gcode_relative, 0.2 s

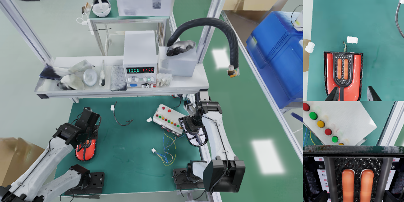R 221 -291 158, 14 1 -99, 31 -95 3, 72. L 210 243 168, 44 19 -88, 5 -98 -18, 39. Camera -111 -50 945, 53 -3 -85, -5 -100 1

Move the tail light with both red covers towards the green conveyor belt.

T1 G91 G1 X4.2 Y-26.2 Z-3.3 A-0.3 B0.0 C-3.0 S33.0
T2 G91 G1 X-3.9 Y-2.9 Z-11.1 A1.3 B2.0 C0.5 S39.5
